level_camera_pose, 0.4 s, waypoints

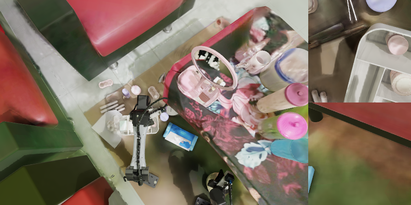R 353 996 -148, 35 53 77, 91 -1 -41, 0. L -40 1008 156, 10 98 17, 32 13 -94, 77. Camera 1222, 0 97 22, 100 0 0
R588749213535553577591499459000 L490752289510598517532513406077

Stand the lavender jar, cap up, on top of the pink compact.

L496769309510599509583496444077
